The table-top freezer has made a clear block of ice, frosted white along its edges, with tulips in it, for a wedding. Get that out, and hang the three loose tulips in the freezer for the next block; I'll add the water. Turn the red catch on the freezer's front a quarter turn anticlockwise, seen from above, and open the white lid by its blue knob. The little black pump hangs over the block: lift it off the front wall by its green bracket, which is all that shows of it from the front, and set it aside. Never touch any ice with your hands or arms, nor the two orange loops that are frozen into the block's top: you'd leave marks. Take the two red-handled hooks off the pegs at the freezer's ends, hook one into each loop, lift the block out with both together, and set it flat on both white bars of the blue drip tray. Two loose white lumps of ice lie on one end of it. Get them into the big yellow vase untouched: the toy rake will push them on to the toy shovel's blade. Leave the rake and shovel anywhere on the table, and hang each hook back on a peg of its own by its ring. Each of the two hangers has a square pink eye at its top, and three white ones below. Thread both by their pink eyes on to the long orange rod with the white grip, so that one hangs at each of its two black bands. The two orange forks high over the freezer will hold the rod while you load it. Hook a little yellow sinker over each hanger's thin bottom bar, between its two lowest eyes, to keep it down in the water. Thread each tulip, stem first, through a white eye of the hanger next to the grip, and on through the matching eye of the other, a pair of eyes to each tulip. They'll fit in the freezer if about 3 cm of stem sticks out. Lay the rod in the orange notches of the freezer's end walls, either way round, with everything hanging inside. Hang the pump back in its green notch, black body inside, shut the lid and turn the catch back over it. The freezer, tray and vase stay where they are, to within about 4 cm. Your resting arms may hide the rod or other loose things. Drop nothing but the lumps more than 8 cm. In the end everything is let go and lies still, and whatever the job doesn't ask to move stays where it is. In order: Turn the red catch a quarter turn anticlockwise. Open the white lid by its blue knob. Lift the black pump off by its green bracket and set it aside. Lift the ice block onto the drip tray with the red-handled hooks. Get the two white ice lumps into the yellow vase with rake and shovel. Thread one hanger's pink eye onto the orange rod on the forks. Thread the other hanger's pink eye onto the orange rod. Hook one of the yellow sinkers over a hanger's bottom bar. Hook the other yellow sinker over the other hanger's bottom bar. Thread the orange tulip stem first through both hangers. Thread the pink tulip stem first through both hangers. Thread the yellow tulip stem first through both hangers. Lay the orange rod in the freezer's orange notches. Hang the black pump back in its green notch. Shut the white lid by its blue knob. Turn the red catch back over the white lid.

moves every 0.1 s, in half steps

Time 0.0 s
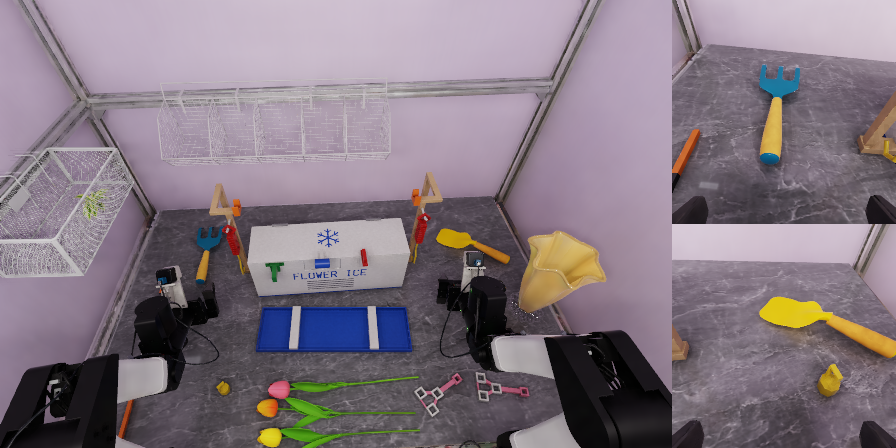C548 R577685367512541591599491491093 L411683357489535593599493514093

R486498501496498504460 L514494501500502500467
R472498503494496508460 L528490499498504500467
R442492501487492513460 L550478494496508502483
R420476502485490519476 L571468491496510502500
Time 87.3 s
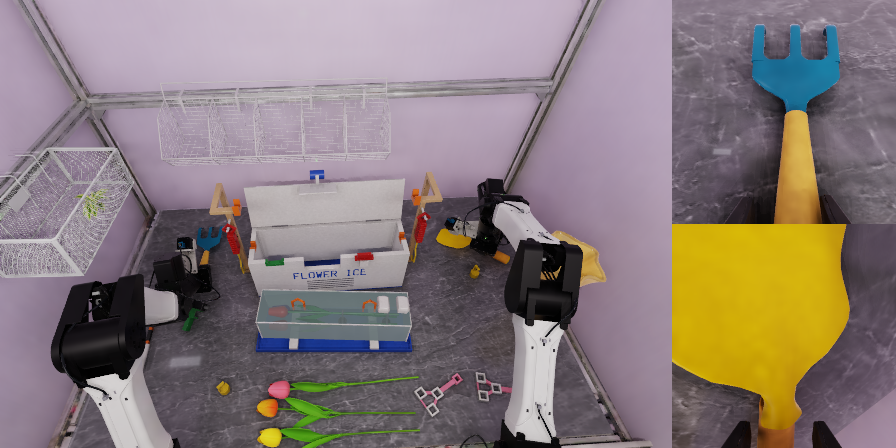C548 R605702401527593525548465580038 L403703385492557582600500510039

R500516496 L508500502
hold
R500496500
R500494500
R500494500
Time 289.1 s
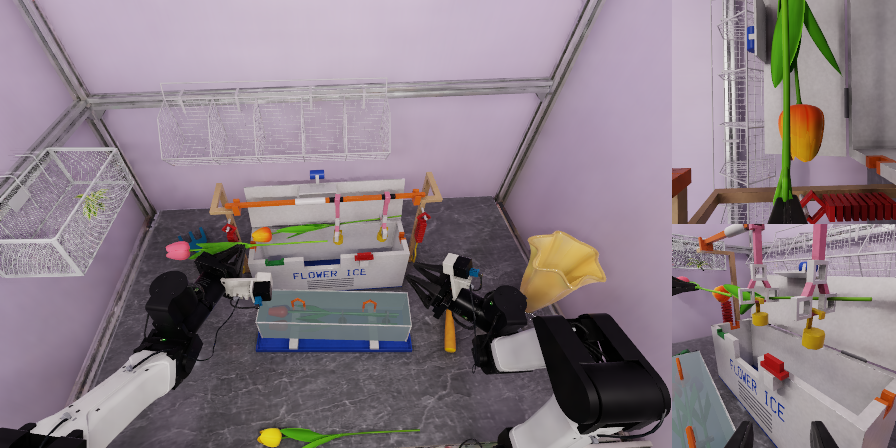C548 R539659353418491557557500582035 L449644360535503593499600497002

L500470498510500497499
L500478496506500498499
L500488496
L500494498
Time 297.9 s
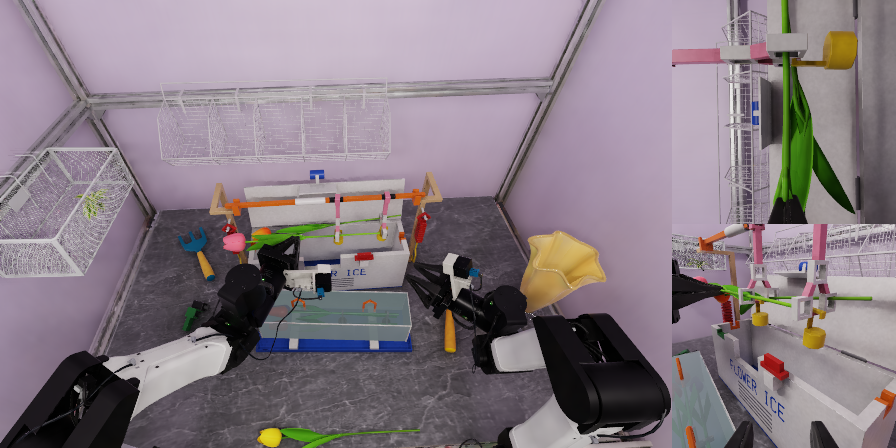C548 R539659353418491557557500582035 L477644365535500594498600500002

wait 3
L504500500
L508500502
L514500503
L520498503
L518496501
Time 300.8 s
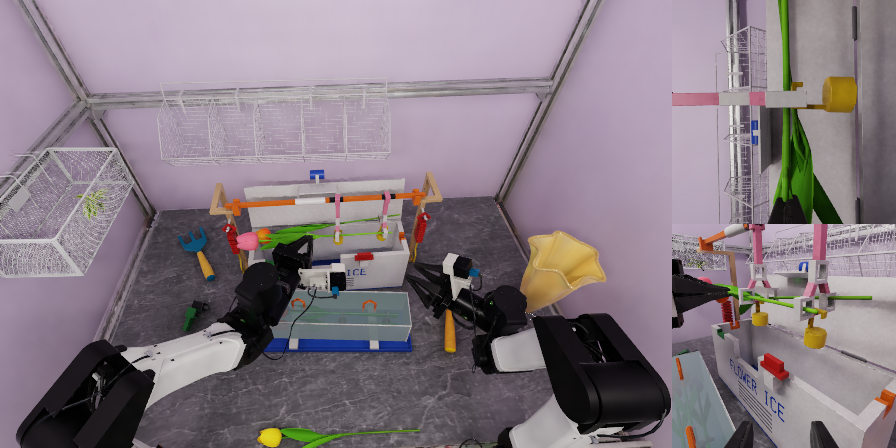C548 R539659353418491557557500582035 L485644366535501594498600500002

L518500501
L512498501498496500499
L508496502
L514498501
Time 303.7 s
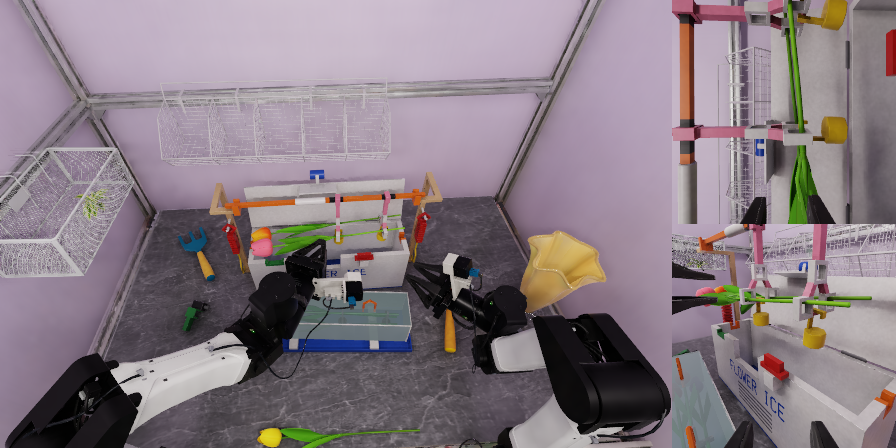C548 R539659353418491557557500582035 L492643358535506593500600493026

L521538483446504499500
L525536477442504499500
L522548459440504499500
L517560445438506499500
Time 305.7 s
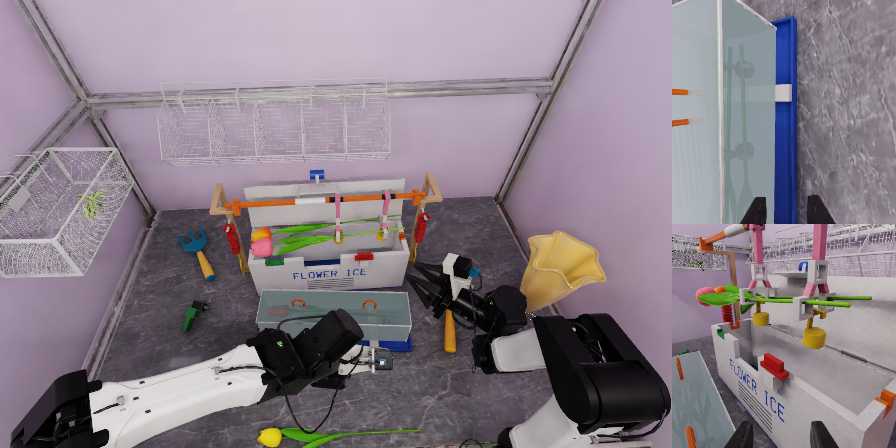C548 R539659353418491557557500582035 L504677315536583542500545411026

L467546396451494514500
L467540408457496512500
L465534404455494514500
L465528404453492514500
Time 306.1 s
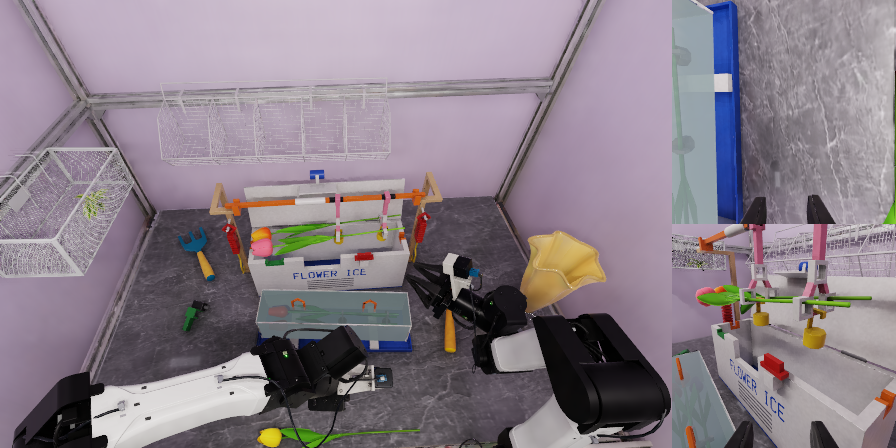C548 R539659353418491557557500582035 L502682303532591527501528404026

L468522412457494514500
L468516418461494514500
L472510428465492514500
L473510433467494514500
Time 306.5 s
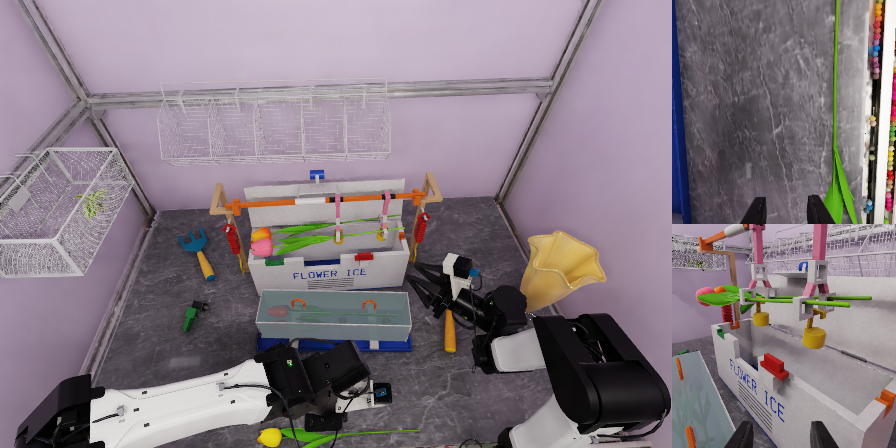C548 R539659353418491557557500582035 L500684293528595514503514401026

L473510439469494514500
L474512453475496513500
L476518463481498511500
L481520473486500509500
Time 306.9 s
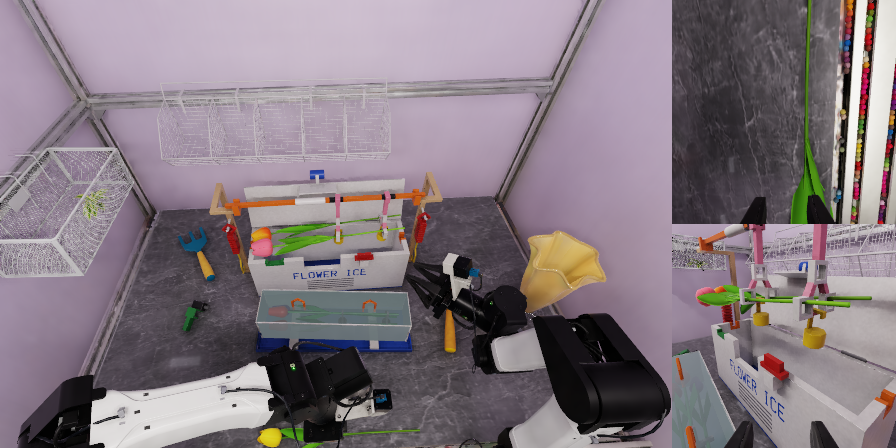C548 R539659353418491557557500582035 L499684288525597507506506400026

L483526477488500509500
L483530477488500509500
L485532477490502507500
L485532477490502507500
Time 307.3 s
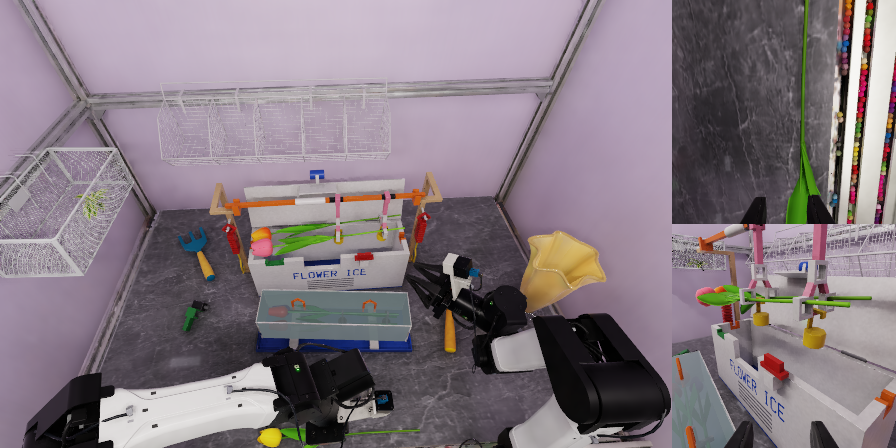C548 R539659353418491557557500582035 L500686288524597506507504400026

L483530479490502507500
L481526481490502507500
L479522481492502508500
L477520481492502508500
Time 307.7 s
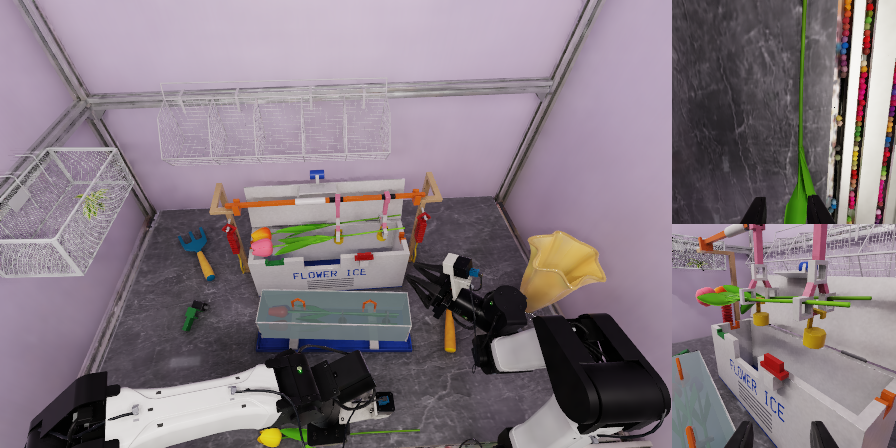C548 R539659353418491557557500582035 L501687287524597505507504400026

L477520481492502508500
L477520481492504508500
L481514485492504508500
L489506489494502504500
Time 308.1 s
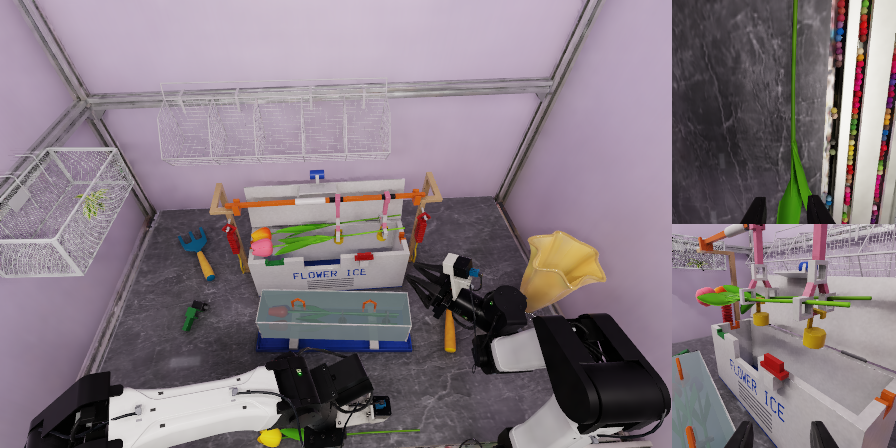C548 R539659353418491557557500582035 L499689286523597503506501400026

L492502494
L492502498
L494502500
L494502500
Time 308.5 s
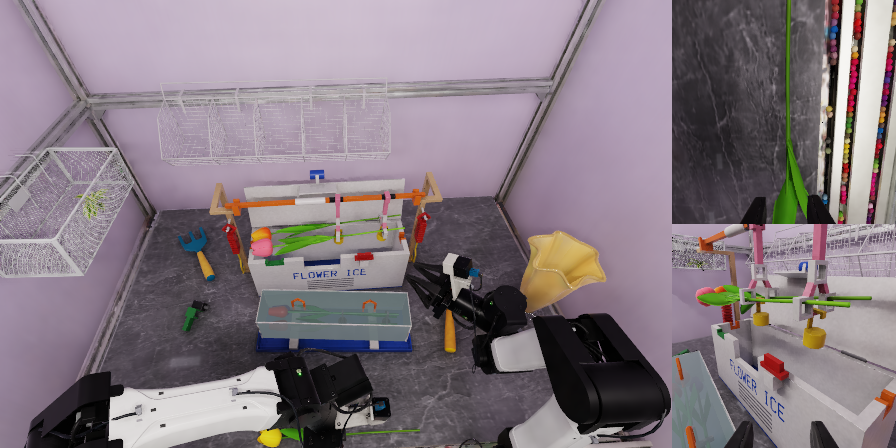C548 R539659353418491557557500582035 L498690285522597501506500400026

hold
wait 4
L502502500
L504508500
L508524500
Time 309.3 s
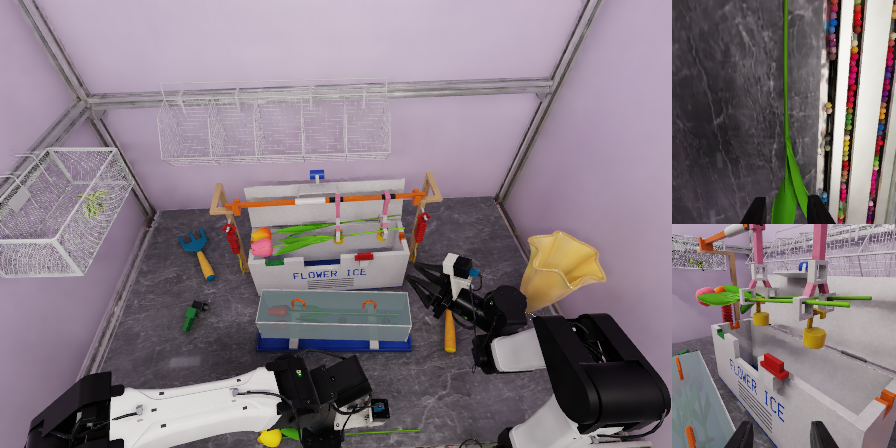C548 R539659353418491557557500582035 L498690285521598501505499400026

L512538501
L518548503502498500500
L522550503
L524538505504498496500
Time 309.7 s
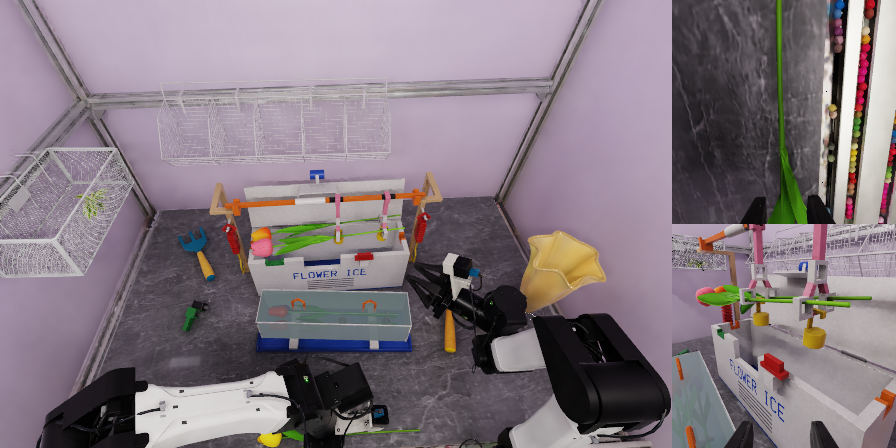C548 R539659353418491557557500582035 L498697284519598499505498400026

L524530507504496494500
L522524509504496494500
L520522509504496496500
L516522507504496498500
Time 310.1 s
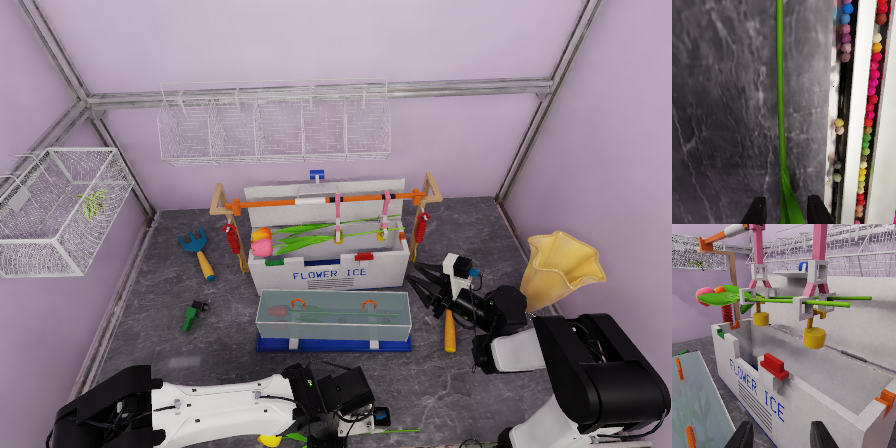C548 R539659353418491557557500582035 L499701284520598500505499400026

L516522507
L514522507
L512522507
L512520507
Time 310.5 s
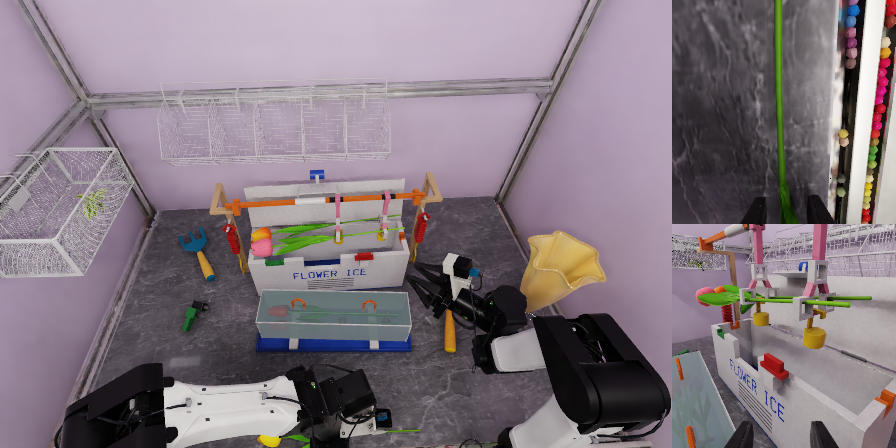C548 R539659353418491557557500582035 L500703284520598500505499400026

L510514506
L510510506
L508508506
L506508506
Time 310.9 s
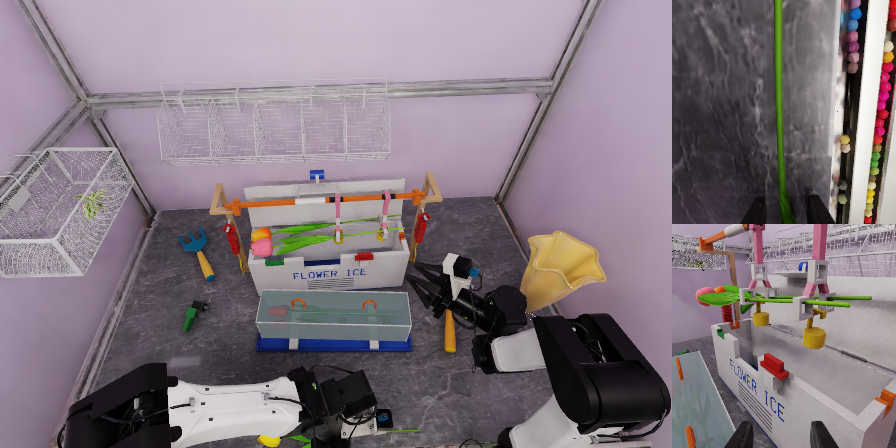C548 R539659353418491557557500582035 L501704284521598500505499400026

L506508506
L506508506
L504506506
L504502504
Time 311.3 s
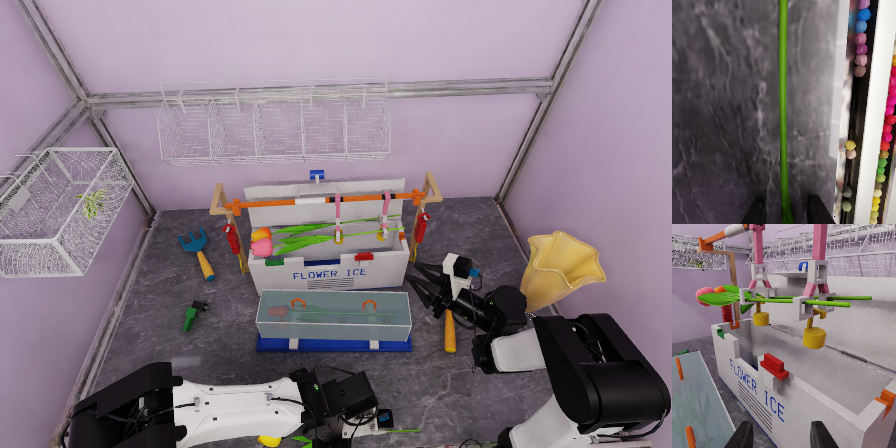C548 R539659353418491557557500582035 L501705284521598501506500400026

L502500504
hold
L502500502500500498474
L502500502500500498474
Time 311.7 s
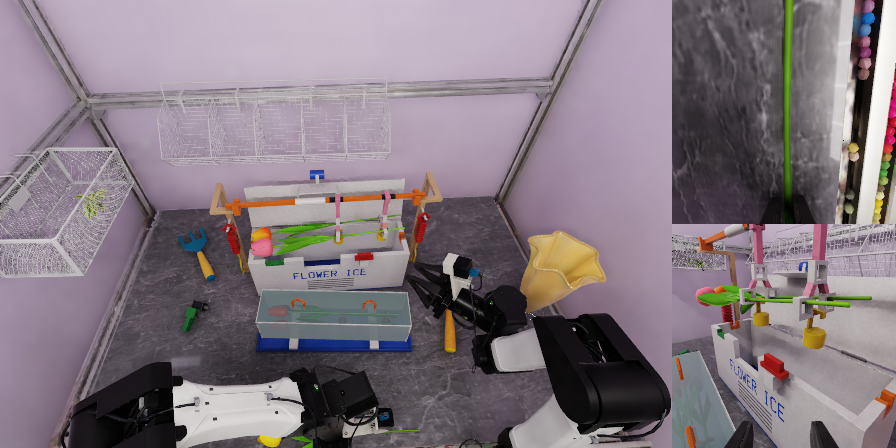C548 R539659353418491557557500582035 L501705285521598502506501400006

L500500500500500500491
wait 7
L498490500
L498480500
L496454500
L496426502
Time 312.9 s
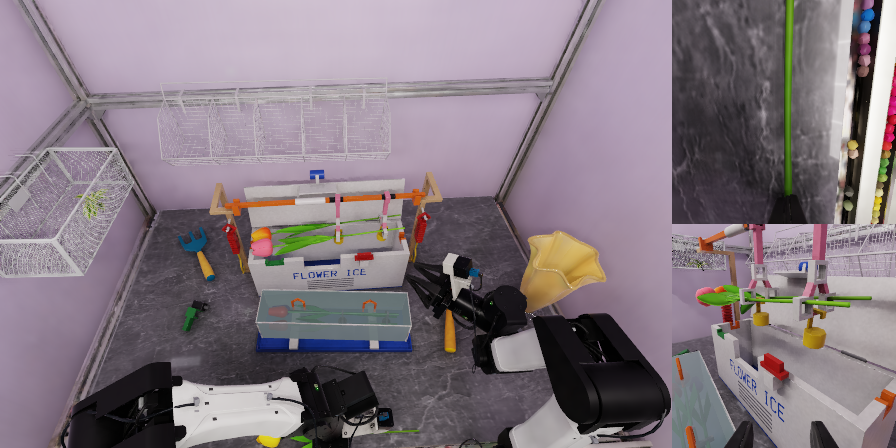C548 R539659353418491557557500582035 L501704285520598501506500400002

L493406516506500494499
L493396530513500489499
L479412551523502487499
L466430570531500488499
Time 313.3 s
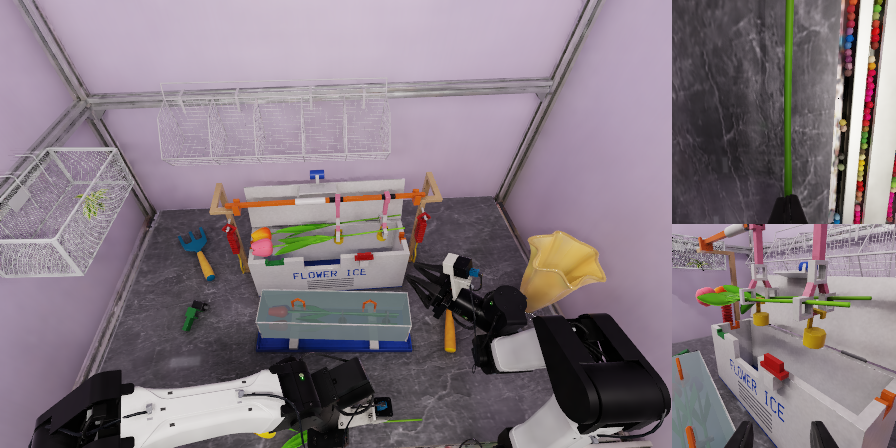C548 R539659353418491557557500582035 L500691288525597507507505400002

L469448567528500491499
L463458566532502492499
L460464570536502492499
L463466568536502492499
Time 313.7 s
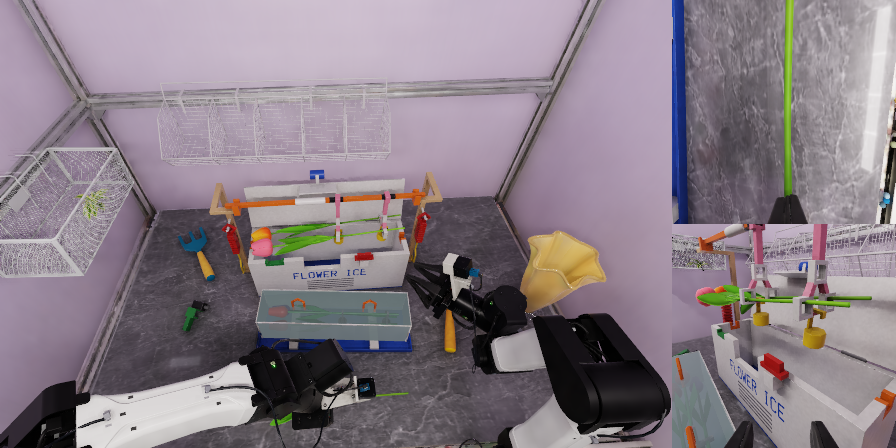C548 R539659353418491557557500582035 L493687297527594520509519402002

L462456576540500492499
L462450578545500490499
L462454572542500492499
L456452572544498494499
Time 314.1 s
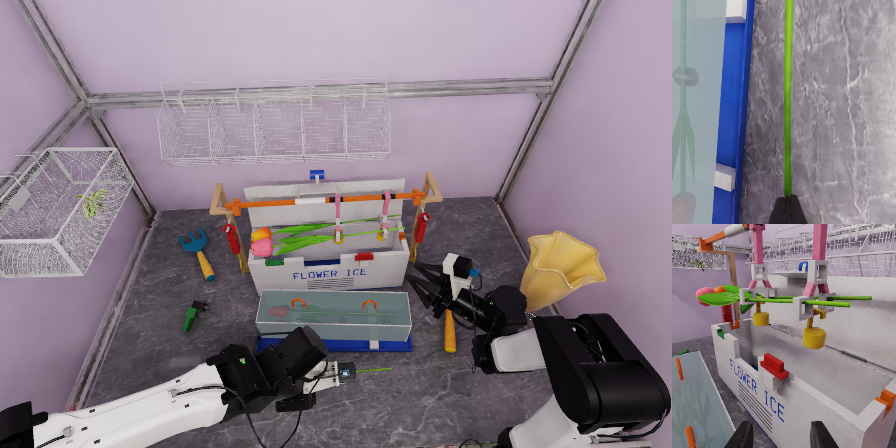C548 R539659353418491557557500582035 L486683307529588537511535407002

L456448574546496494499
L461450568542496496499
L460442570544496496499
L460436572548496496499
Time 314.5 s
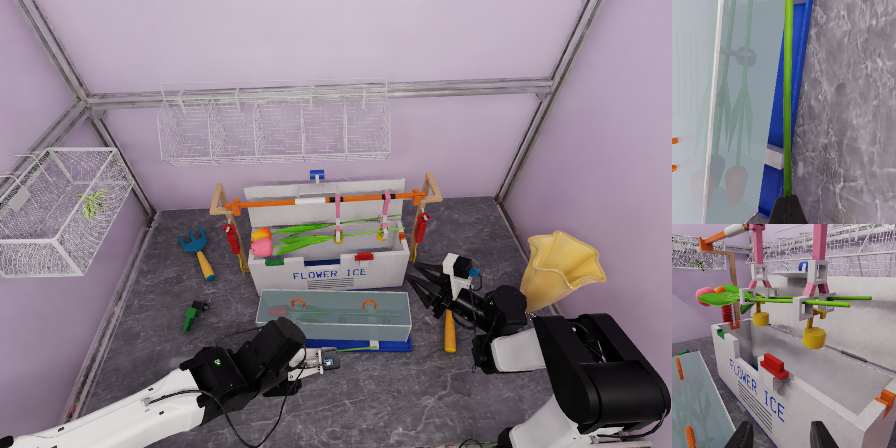C548 R539659353418491557557500582035 L478678316528581552514551415002

L465442562544494498499
L461432568548494498499
L460420574552492499499
L452406584558490499499
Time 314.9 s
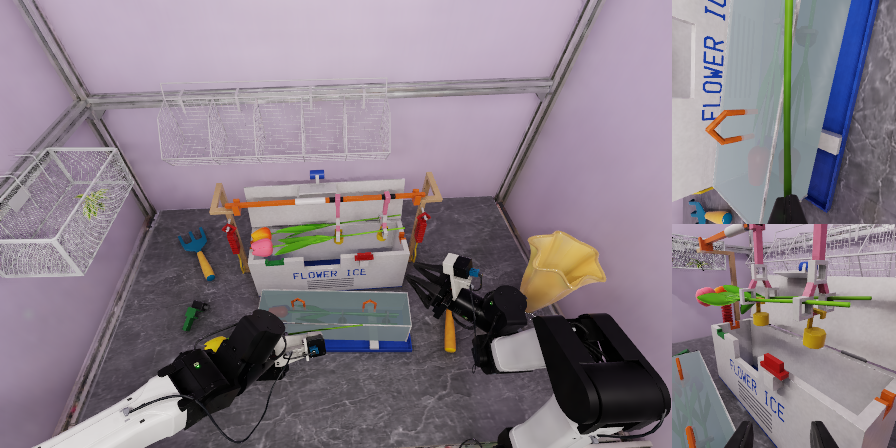C548 R539659353418491557557500582035 L471672325524569568516566427002

L452392584562488499499
L454382580564488499499
L454376576566488501499
L448370570566486503499
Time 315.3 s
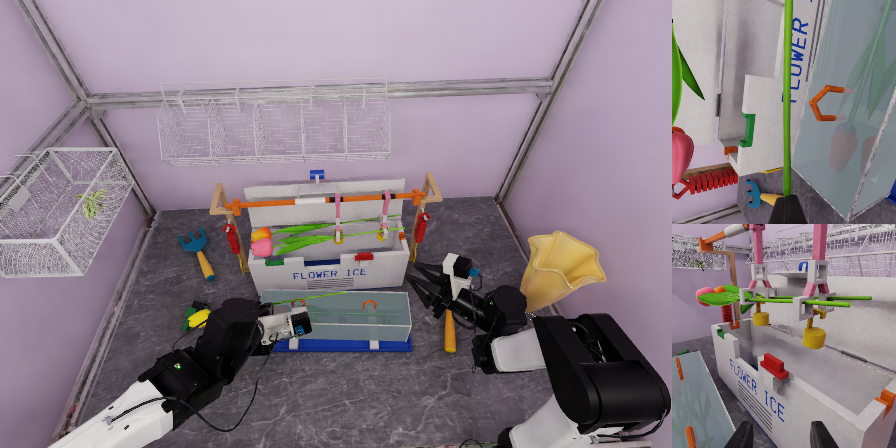C548 R539659353418491557557500582035 L463660335518550584518583447002

L443366561566486503499
L443366565560488507499
L446368569555492513499
L460382578543500516499
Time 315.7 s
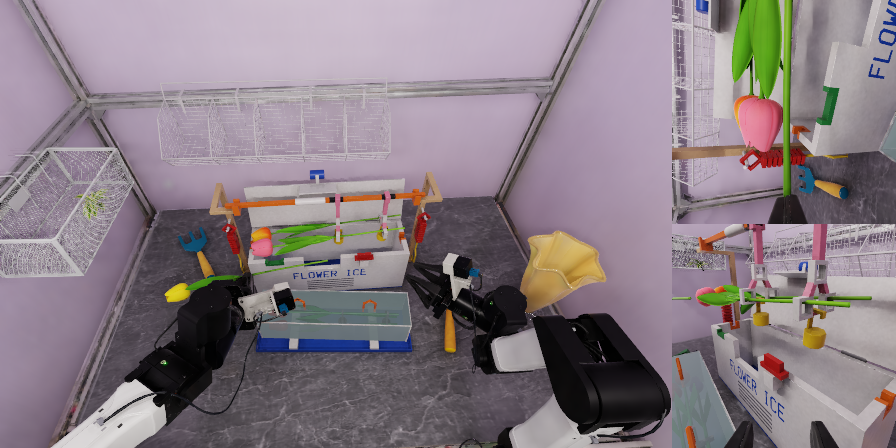C548 R539659353418491557557500582035 L453648345508532594516593467002

L476390585533510518499
L490394584529516515499
L501408558525518511499
L514424549524516507499
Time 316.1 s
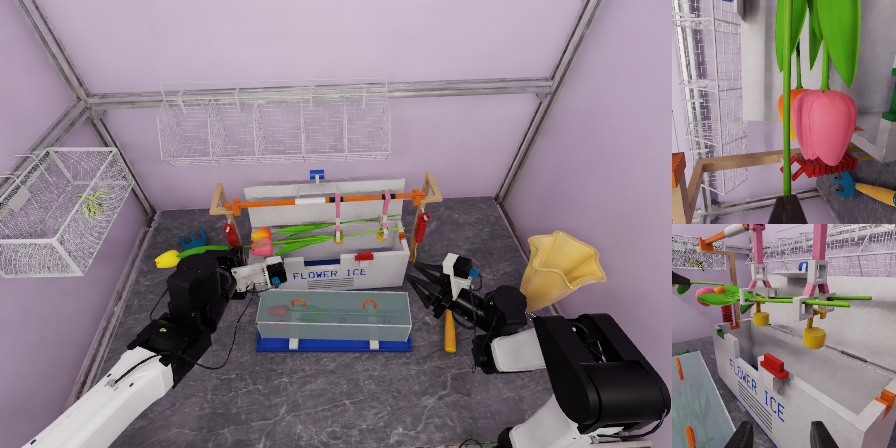C548 R539659353418491557557500582035 L450642356508528596506596472002

L518436543520514505499
L516440547520512503499
L508438542520508501499
L506436534520506499499
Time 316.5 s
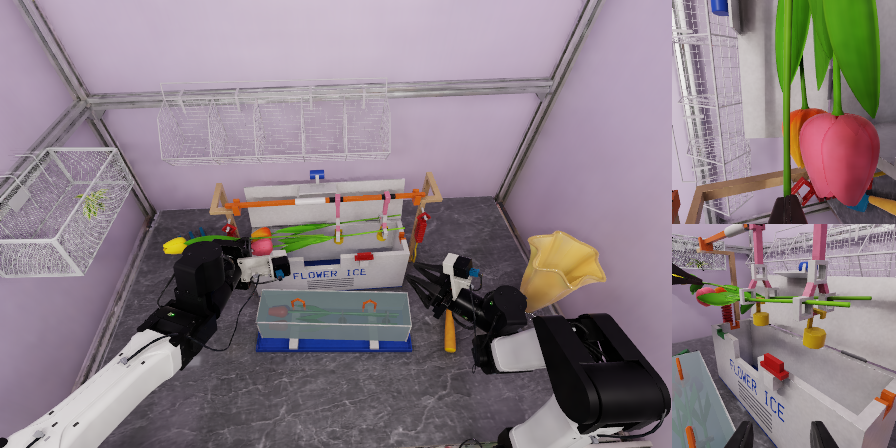C548 R539659353418491557557500582035 L452642362511529595501596471002

L505434524520506497499
L507436522520504497499
L507440522520504497499
L511444525518502497499
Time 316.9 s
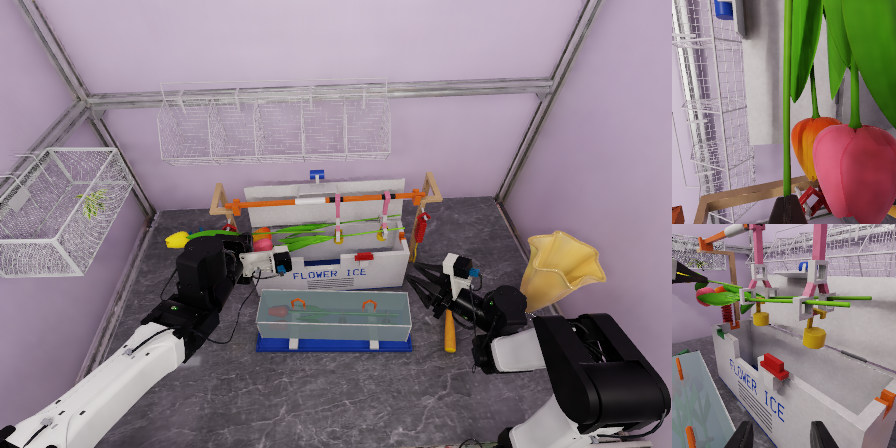C548 R539659353418491557557500582035 L452641364512528595500596472002

L513444525518502495499
L513442523518502495499
L509440518518502495499
L505440512518502495499
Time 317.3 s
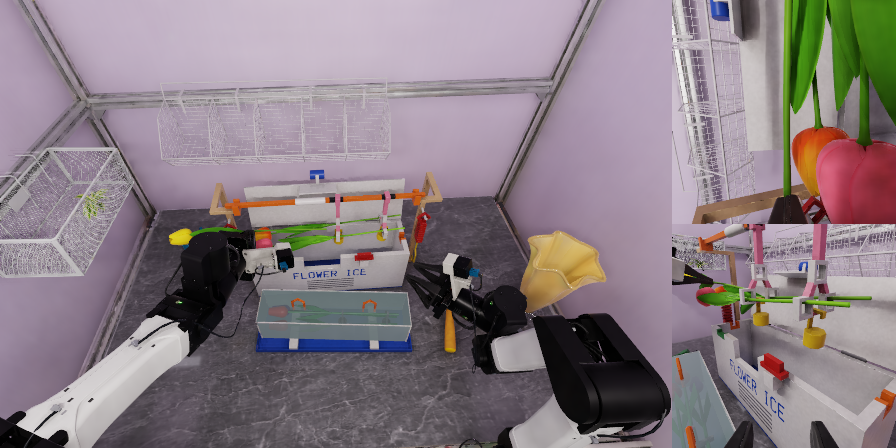C548 R539659353418491557557500582035 L453642367512528595500596472002

L503440510518502495499
L504442508518502495499
L506442508518502495499
L506442508518502495499
L506448506516502495499
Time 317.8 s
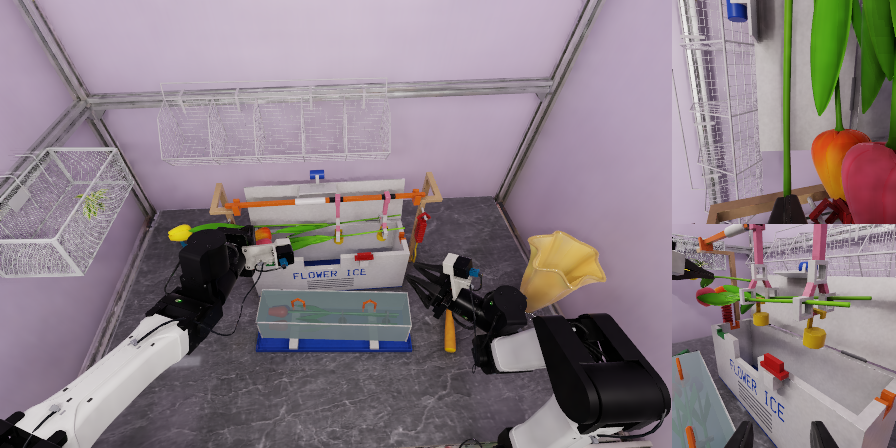C548 R539659353418491557557500582035 L453638368513524596501597476002

L504464504512502497499
L502482500506502498499
L500494498
L500498498
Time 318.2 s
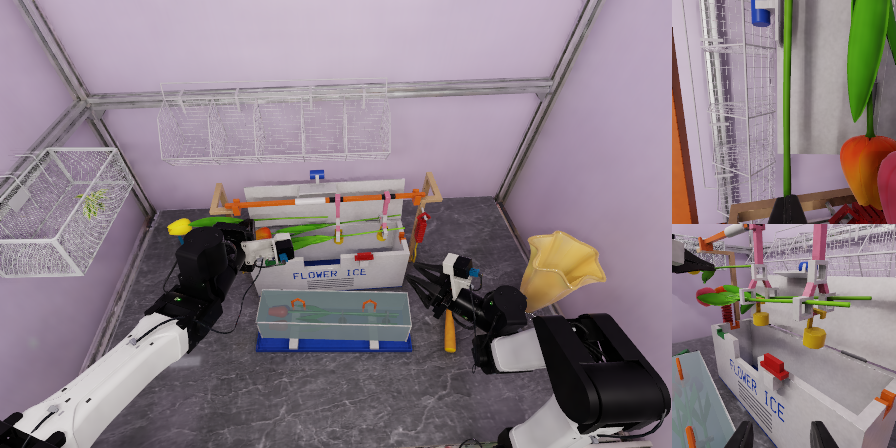C548 R539659353418491557557500582035 L454635368514520597502598480002

hold
hold
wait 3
L504504498
L508508498
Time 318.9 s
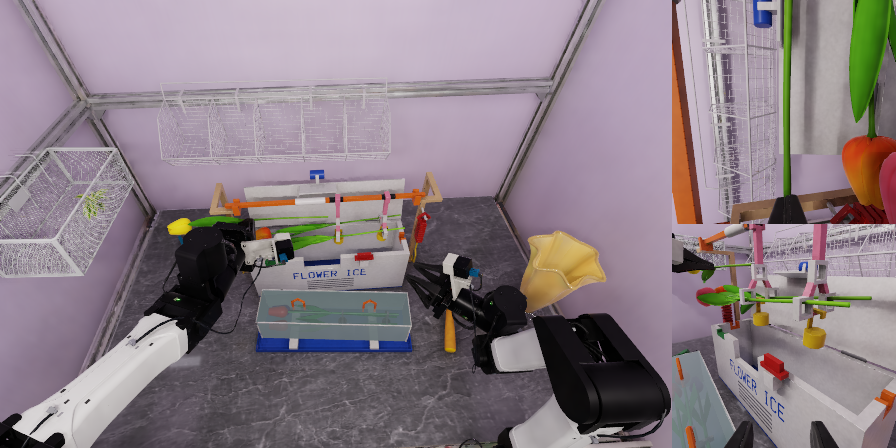C548 R539659353418491557557500582035 L454634368514520597502598480002

L508512498
L508516498
L510522499
L508526500
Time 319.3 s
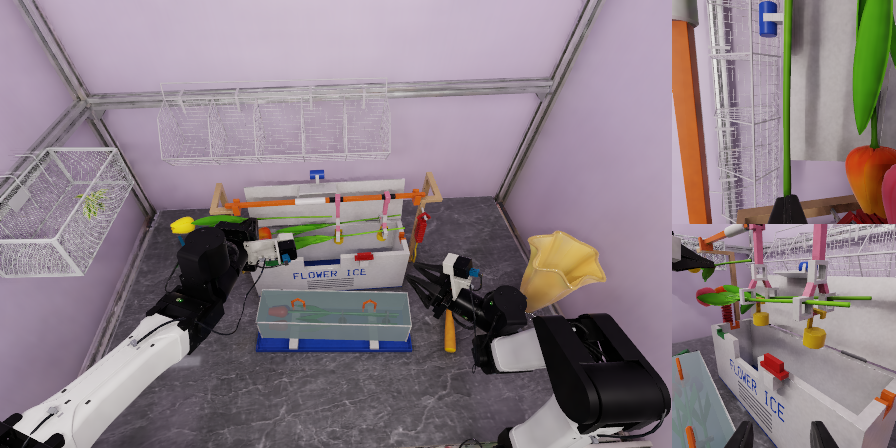C548 R539659353418491557557500582035 L456633368516518597502598482002

L504530500496496500499
L498532502494494502499
L496536502492494502499
L494538502492494502499
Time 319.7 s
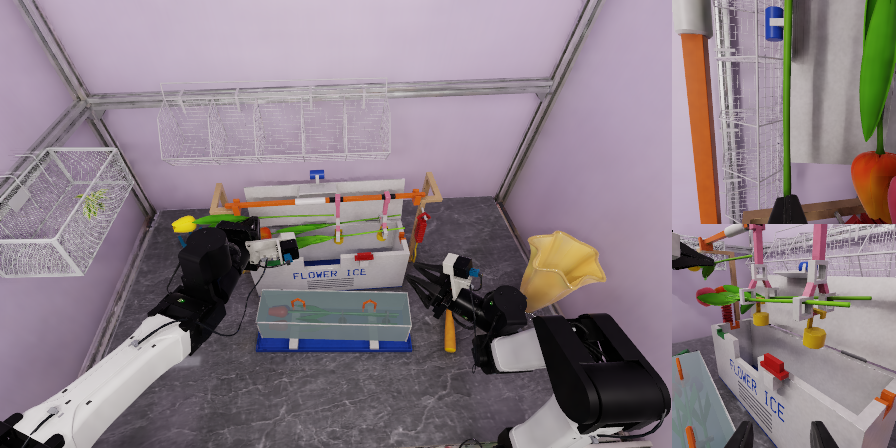C548 R539659353418491557557500582035 L457632367516516597503599483002

L494538502492496502499
L496538502492496502499
L496534502492496502499
L498526504494496500499
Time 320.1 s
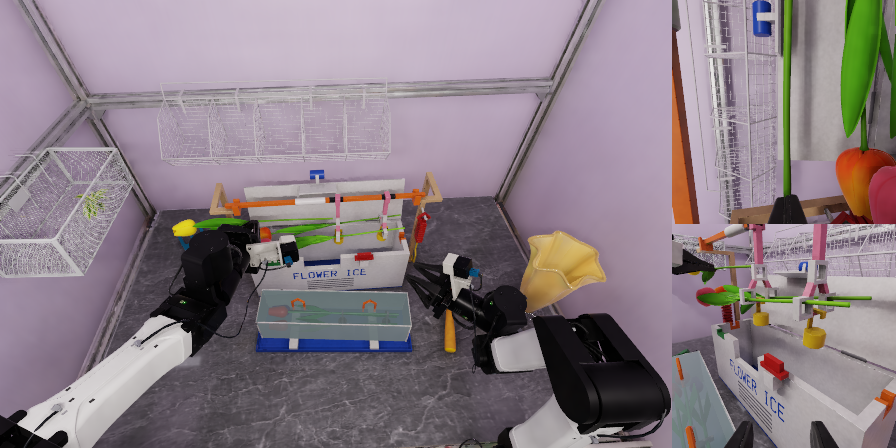C548 R539659353418491557557500582035 L456636368514519597502598481002

L500516502
L500508500
hold
hold
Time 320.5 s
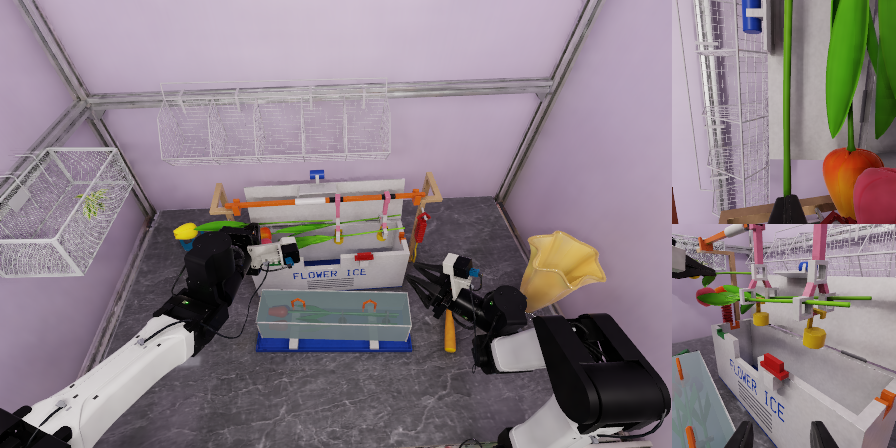C548 R539659353418491557557500582035 L456637368513520597503598479002

hold
L504498500
L508498500
L514498501
L518498503
L514496503
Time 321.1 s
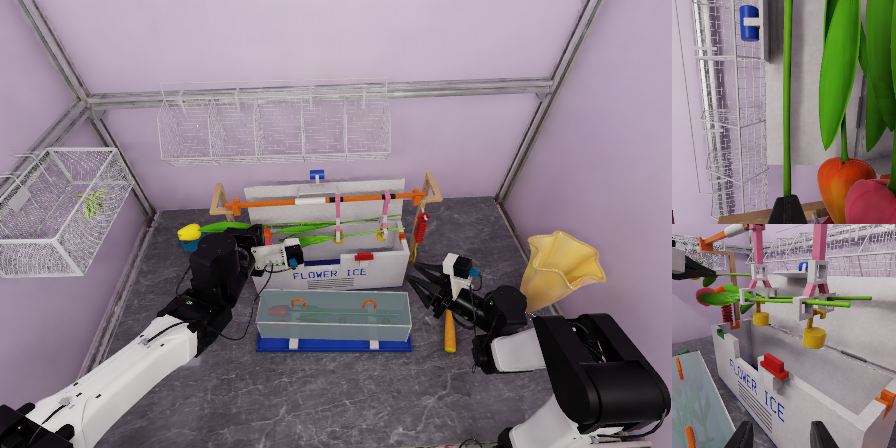C548 R539659353418491557557500582035 L458638367514520597502598479002

L512492505
L514490505
L514490505
L514490505
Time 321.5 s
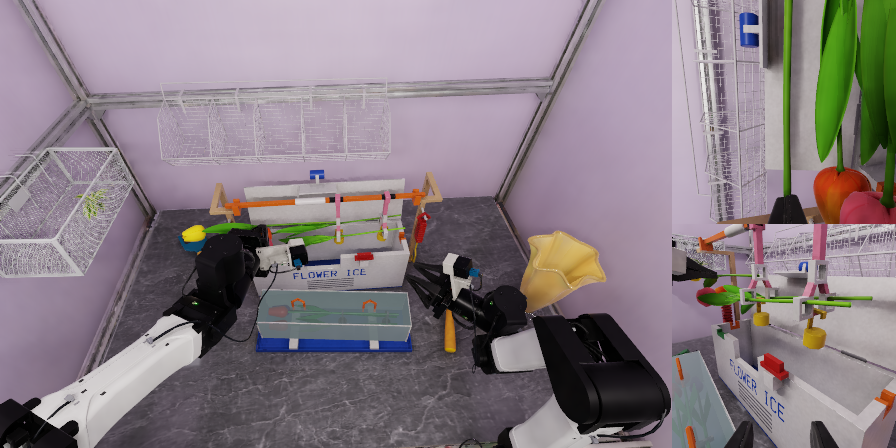C548 R539659353418491557557500582035 L460638367514520597503598479002

L512488505
L510488506
L506488506
L504488506
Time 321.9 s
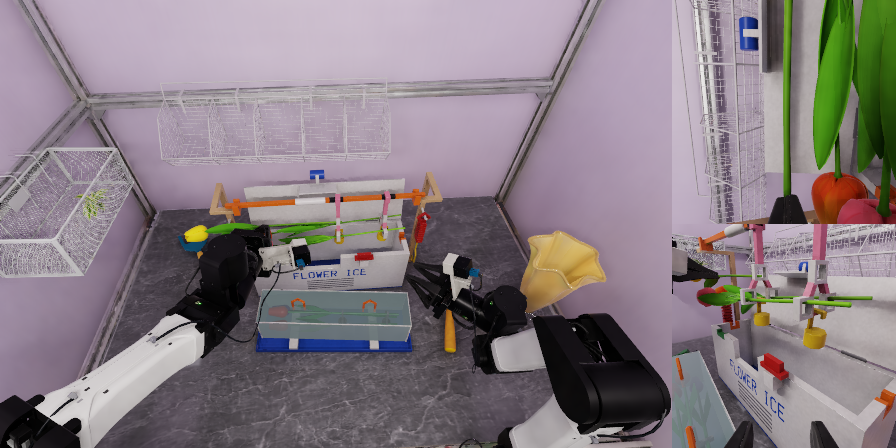C548 R539659353418491557557500582035 L461639368513520597504598479002

L504488504
L504488504
L502488504
L500490502
L500496500
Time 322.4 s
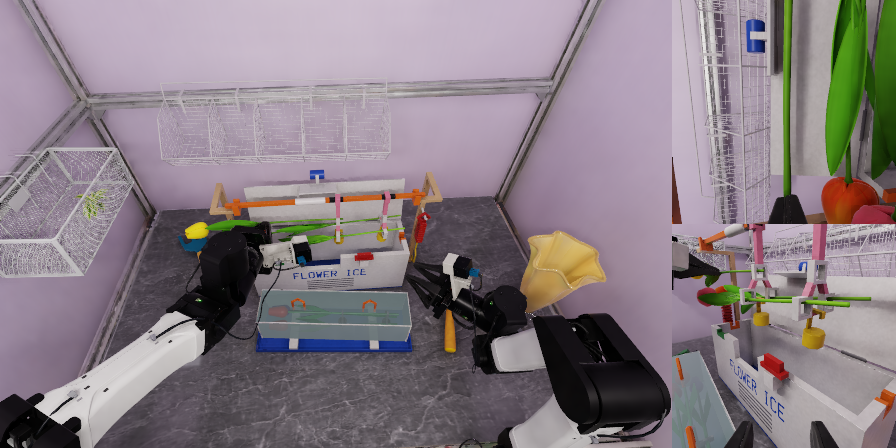C548 R539659353418491557557500582035 L462637368514519597503598480002

hold
hold
hold
hold
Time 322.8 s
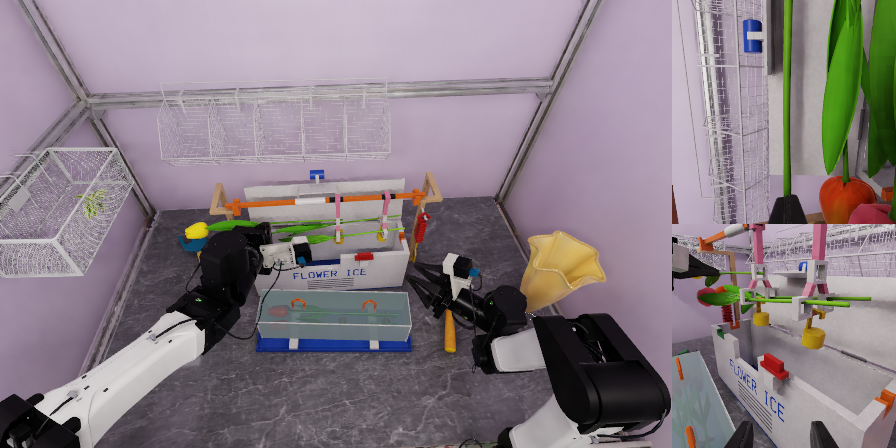C548 R539659353418491557557500582035 L462637368513520597502598479002

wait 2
L506498500
L514498501
L532498504
L546498504
L556500507
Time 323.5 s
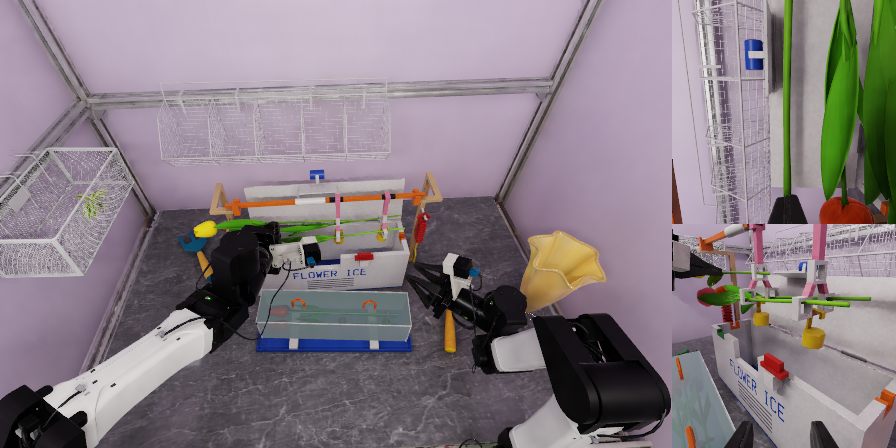C548 R539659353418491557557500582035 L468637368515520597501598480002

L552500507500494498499
L534498506500494498499
L526498505500492498499
L520498503500492496499
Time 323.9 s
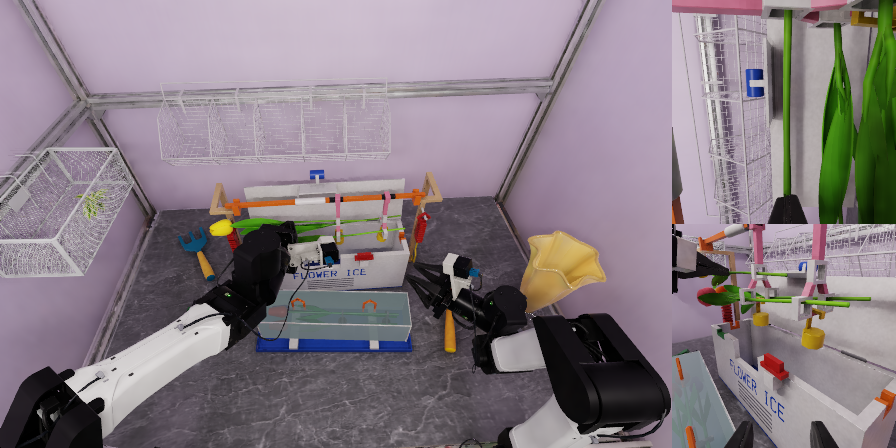C548 R539659353418491557557500582035 L474637369514520597500598480002

L522500505500494496499
L522502503
L514502505
L512500505
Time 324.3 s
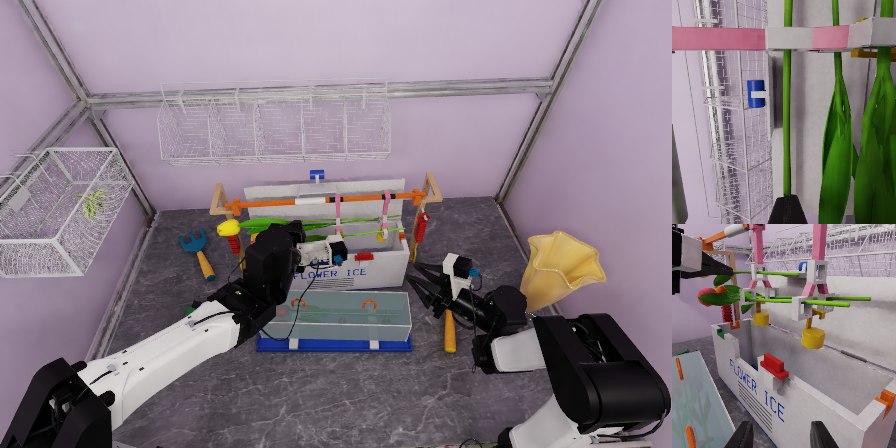C548 R539659353418491557557500582035 L478637369513520597500598480002

L514500503
L516502503
L516504503
L510504502
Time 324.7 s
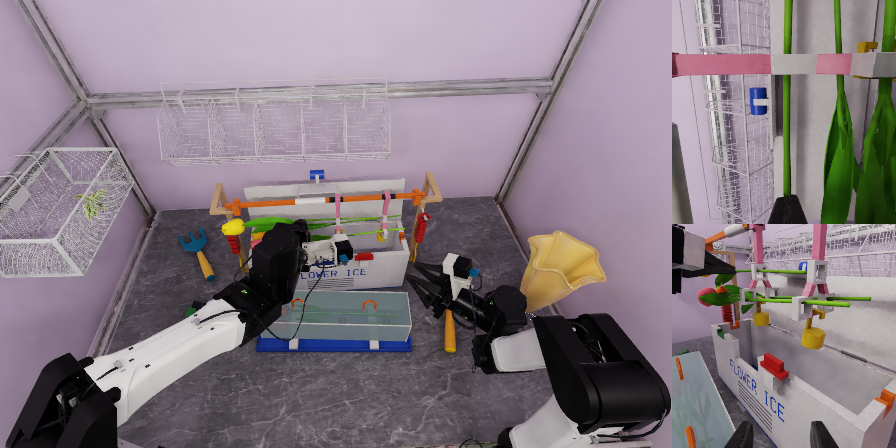C548 R539659353418491557557500582035 L481636369513519597501598480002

L504504502
hold
hold
hold
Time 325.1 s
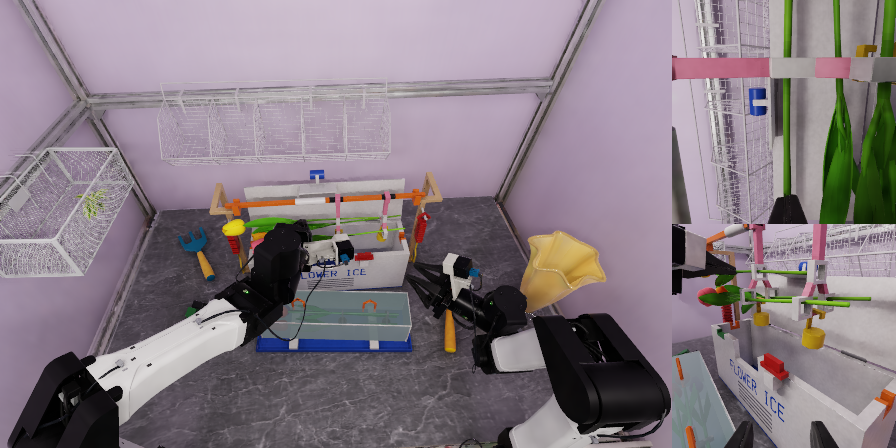C548 R539659353418491557557500582035 L481637369512519597501598480002

hold
hold
hold
hold
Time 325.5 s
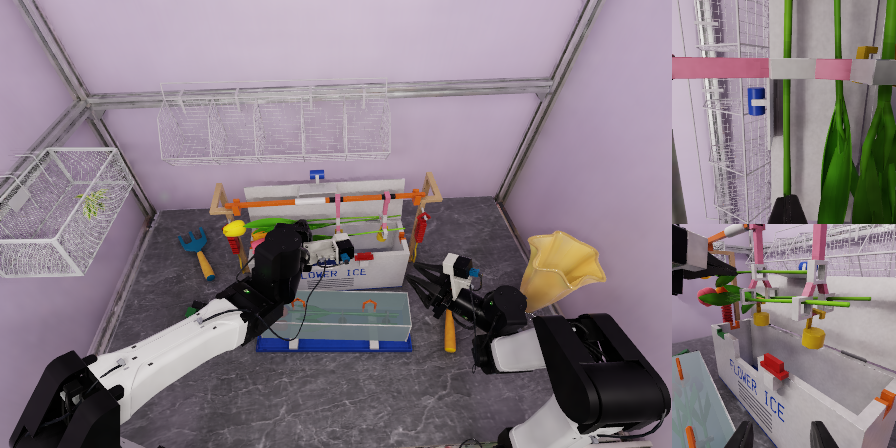C548 R539659353418491557557500582035 L481637370512520597502598480002

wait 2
L504500498
L508500498
L514502499
L518502501
